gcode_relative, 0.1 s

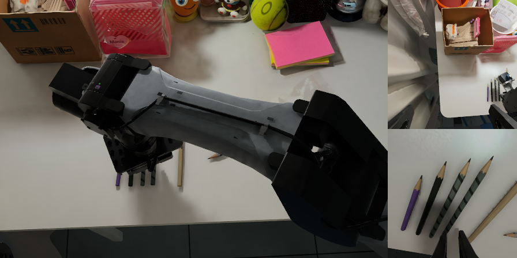R 203 108 33, -2 -1 -100, 41 -91 0, 17. L 273 352 308, 47 -2 -88, -2 -100 1, 94. Camera 0 -5 709, 35 6 -93, 2 -100 -6

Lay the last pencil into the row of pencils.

T1 G91 G1 X0.4 Y-1.6 Z1.2 A0.1 B0.1 C10.1 S16.1
T2 G91 G1 X0.0 Y0.0 Z0.0 A0.0 B0.0 C0.0 S94.6
